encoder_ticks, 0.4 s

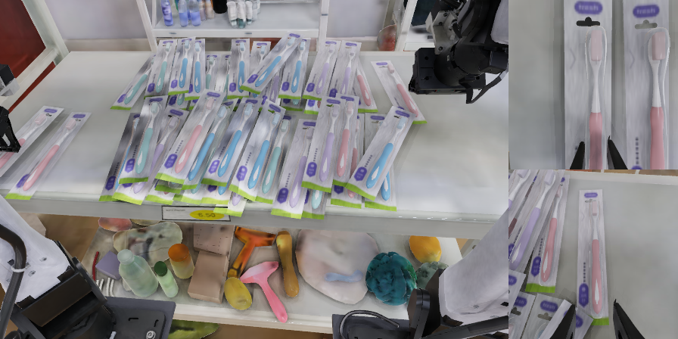R joints -12 88 65 -29 -12 -12, 409 -274 67, 65 9 -75, 10 -99 -4, 33. L joints 49 90 70 -53 17 50, 256 456 35, 39 4 -92, -4 -100 -6, 18. Camera -146 -46 417, 69 11 -72, 10 -99 -5
1916,3044,2792,1722,1906,1915,33,2609,3068,2841,1440,2236,2620,18

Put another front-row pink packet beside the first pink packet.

1924,3080,2830,1713,1915,1899,32,2616,3087,2819,1453,2274,2623,15
